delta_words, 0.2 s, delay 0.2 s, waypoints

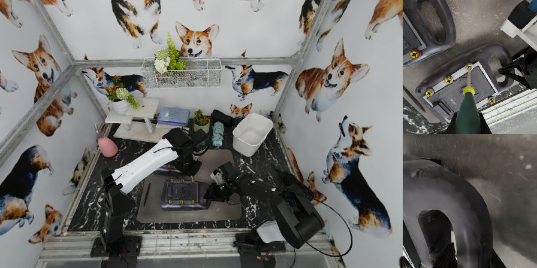R 26 841 312, -66 75 -4, 75 66 2, 32. L -57 682 363, 5 100 7, 85 0 -53, 19. Camera 880, -1 76 65, 100 1 0

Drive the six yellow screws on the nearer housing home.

R right 0 tipright 1 close 32 L right 3 down 30 away 3 tipaway 2 cw 57 tipleft 7 close 19
